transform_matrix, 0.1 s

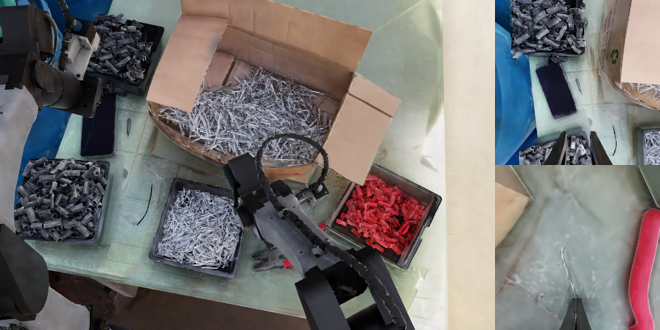R 309 -27 14, 27 -13 -95, -73 -67 -11, 2. L 394 337 203, 45 -2 -89, -3 -100 0, 24. Camera 51 -32 896, 37 9 -92, 24 -97 0
right matrix: 0.624 -0.735 0.266 0.309 -0.731 -0.669 -0.134 -0.027 0.276 -0.111 -0.955 0.014; gripper: 0.002
left matrix: 0.892 -0.031 0.451 0.394 -0.026 -1.000 -0.017 0.337 0.452 0.003 -0.892 0.203; gripper: 0.024

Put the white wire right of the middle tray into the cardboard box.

right matrix: 0.624 -0.732 0.272 0.308 -0.728 -0.671 -0.136 -0.027 0.282 -0.113 -0.953 0.016; gripper: 0.000
left matrix: 0.892 -0.031 0.451 0.394 -0.027 -1.000 -0.016 0.338 0.451 0.002 -0.893 0.203
